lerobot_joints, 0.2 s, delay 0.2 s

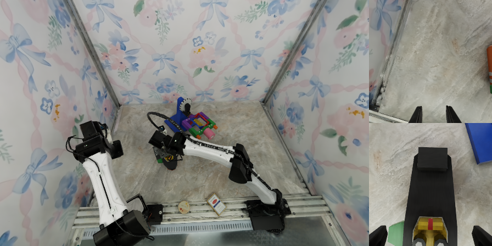R joints 66 138 132 -59 22 38, 287 187 128, 49 21 -84, 39 -92 -1, 92. L joints 29 61 69 -72 5 9, 213 409 240, 43 14 -89, 32 -95 0, 25. Camera -123 113 859, 62 -3 -78, -5 -100 1
{"right_j1.pos": 66.1, "right_j2.pos": 138.2, "right_j3.pos": 132.1, "right_j4.pos": -58.8, "right_j5.pos": 22.0, "right_j6.pos": 38.1, "right_grip.pos": 99, "left_j1.pos": 29.0, "left_j2.pos": 61.2, "left_j3.pos": 69.4, "left_j4.pos": -71.7, "left_j5.pos": 4.7, "left_j6.pos": 8.7, "left_grip.pos": 27}

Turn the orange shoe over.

{"right_j1.pos": 66.1, "right_j2.pos": 137.9, "right_j3.pos": 131.6, "right_j4.pos": -58.3, "right_j5.pos": 22.1, "right_j6.pos": 38.0, "right_grip.pos": 100, "left_j1.pos": 29.3, "left_j2.pos": 60.2, "left_j3.pos": 69.1, "left_j4.pos": -69.7, "left_j5.pos": 4.4, "left_j6.pos": 7.4, "left_grip.pos": 26}
